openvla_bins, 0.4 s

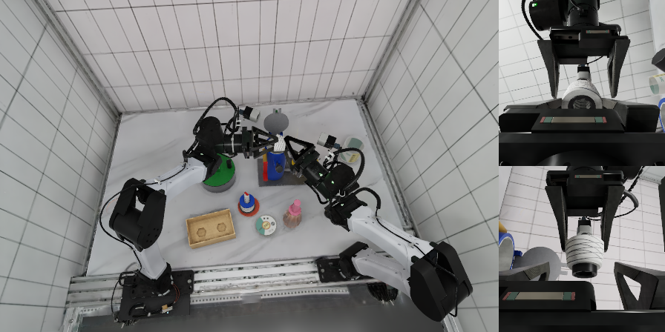R 111 -60 768, -65 -72 26, -8 -28 -96, 82. L 71 -67 770, 100 -1 -7, 7 27 96, 50. Camera 933, -2 -50 -86

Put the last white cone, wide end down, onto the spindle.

128 128 128 128 128 128 219 128 128 128 128 128 128 116
